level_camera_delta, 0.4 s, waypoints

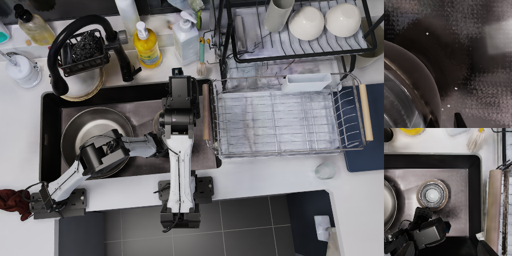R -48 988 336, -4 89 46, 100 0 9, 61. L -131 1393 309, 4 94 35, -21 35 -91, 17. Camera 1447, -1 97 26, 100 2 0

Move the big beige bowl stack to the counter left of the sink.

R500500500500500500499 L503500501499500499501
